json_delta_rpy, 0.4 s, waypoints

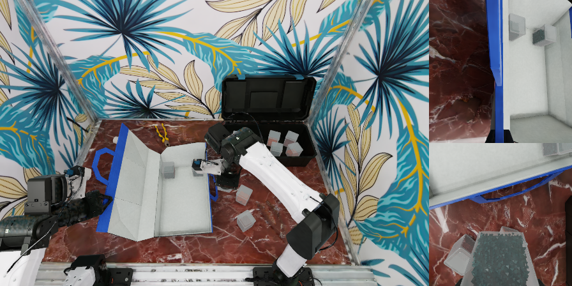R 260 -113 216, 15 7 -99, 97 -19 13, 50. L 177 248 245, 60 -34 -73, 7 -88 47, 5. Camera -111 -66 884, 62 -1 -78, 0 -100 1

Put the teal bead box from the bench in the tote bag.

{"right": {"position": {"x": 3.9, "y": 91.6, "z": 37.6}, "rotation": {"roll": 3.0, "pitch": -5.7, "yaw": 8.5}, "grip": 0.42}, "left": {"position": {"x": 0.1, "y": 0.2, "z": -0.1}, "rotation": {"roll": 0.0, "pitch": 0.0, "yaw": 0.1}, "grip": 0.00}}
